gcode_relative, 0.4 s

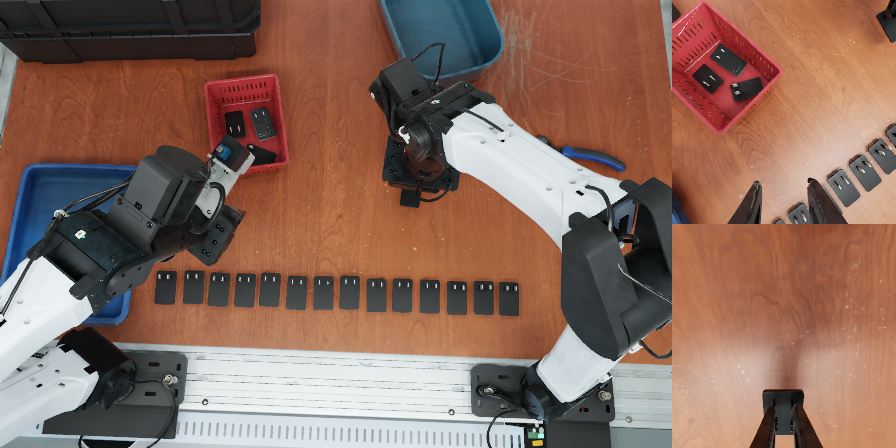R 301 -116 56, 9 -2 -100, -13 -99 1, 14. L 220 143 131, 46 -32 -83, -58 -82 0, 30. Camera 8 4 855, 26 -1 -96, 4 -100 2

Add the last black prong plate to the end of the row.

T1 G91 G1 X-0.5 Y0.2 Z-1.3 A-0.1 B0.1 C0.0 S6.5
T2 G91 G1 X0.0 Y0.0 Z0.0 A0.0 B0.0 C0.0 S30.3
